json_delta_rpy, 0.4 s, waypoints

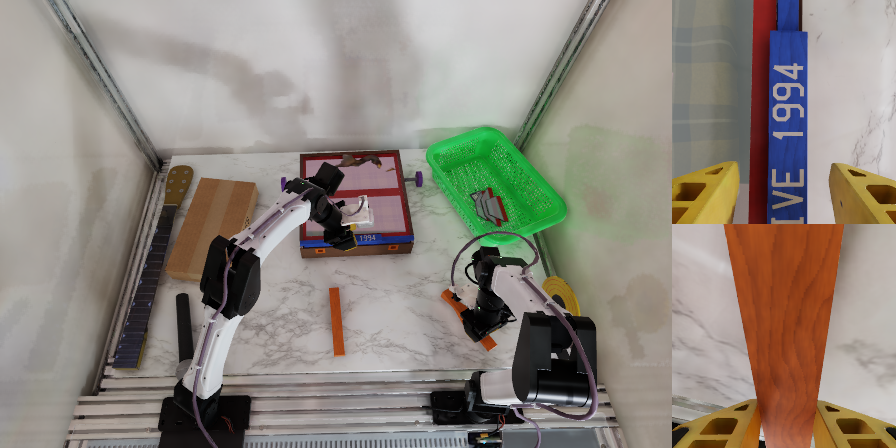R 160 -346 40, -24 -12 -96, 47 -88 -1, 25. L 406 -40 97, -1 -56 -83, -100 -2 3, 43. Camera -104 1 986, 52 0 -85, -2 -100 -1

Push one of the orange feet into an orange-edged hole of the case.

{"right": {"position": {"x": -13.6, "y": 3.0, "z": 38.5}, "rotation": {"roll": 0.6, "pitch": 3.4, "yaw": -0.5}, "grip": 0.15}, "left": {"position": {"x": -2.8, "y": 2.9, "z": -8.9}, "rotation": {"roll": -0.5, "pitch": -0.5, "yaw": 0.0}}}
